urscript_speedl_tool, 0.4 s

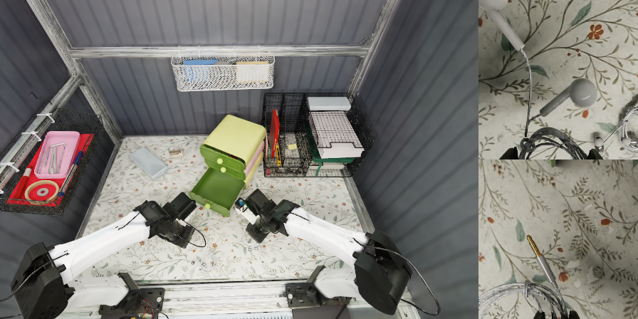R 52 793 317, -25 94 22, 67 0 75, 17. L -204 791 288, 6 99 16, 92 0 -38, 46. Camera 877, 0 78 63, 100 0 0

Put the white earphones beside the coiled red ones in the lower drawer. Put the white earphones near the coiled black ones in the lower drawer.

speedl(in_tool([-0.002, 0.002, -0.001, -0.01, -0.01, 0.00]), a=5) # right
rq_move(226) # right
speedl(in_tool([0.041, 0.004, -0.041, -0.02, -0.01, -0.35]), a=5) # left
rq_move(145) # left
